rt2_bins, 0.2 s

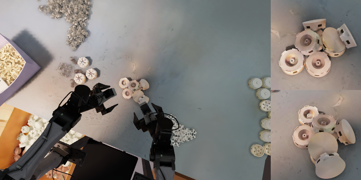R 380 -58 156, 49 57 -66, 75 -66 -1, 92. L 386 111 154, 52 -54 -66, -71 -70 1, 92. Camera 383 -11 897, 9 4 -99, 36 -93 0

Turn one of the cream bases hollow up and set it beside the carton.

0 136 121 107 135 136 150 0 128 128 128 128 128 128 0
